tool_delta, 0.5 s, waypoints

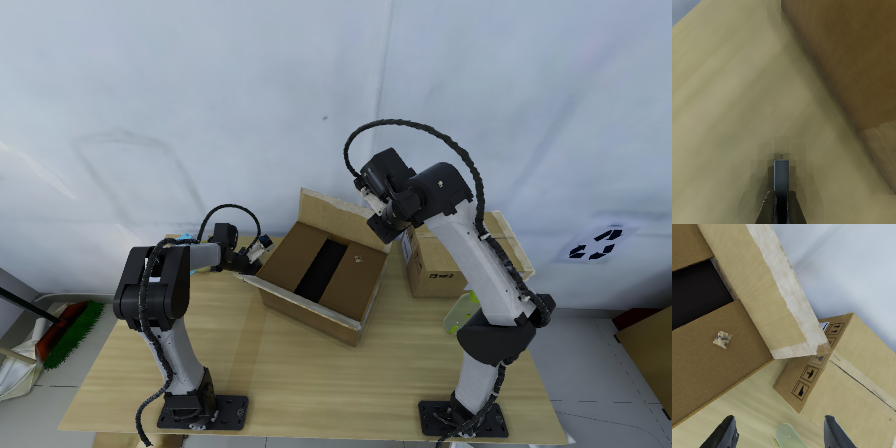R 133 469 435, 3 83 55, 75 -38 54, 54. L -226 790 518, 49 80 36, 62 -2 -79, 8. Camera 810, 2 74 68, 100 -2 0

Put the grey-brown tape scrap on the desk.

R517452564519495526499 L500500500500500500492
